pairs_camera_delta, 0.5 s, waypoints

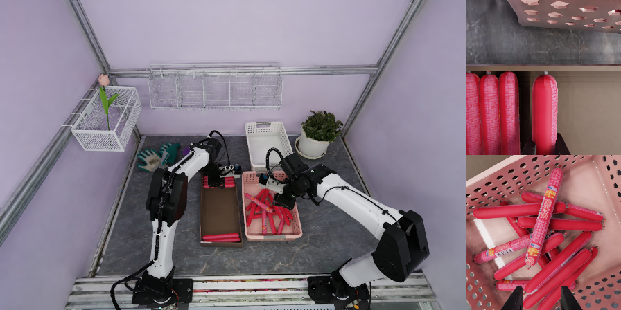R 168 174 821, -32 47 82, 43 -70 57, 33. L -47 136 964, 33 62 72, 8 74 -67, 16. Camera 870, 0 -64 -77

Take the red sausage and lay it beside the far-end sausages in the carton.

R: position x=-22 y=+21 z=+30 rotation rx=+0.0 ry=+10.1 rz=+13.2 grip=+1 | L: position x=-2 y=+9 z=+18 rotation rx=+2.3 ry=+0.6 rz=+0.0 grip=-5
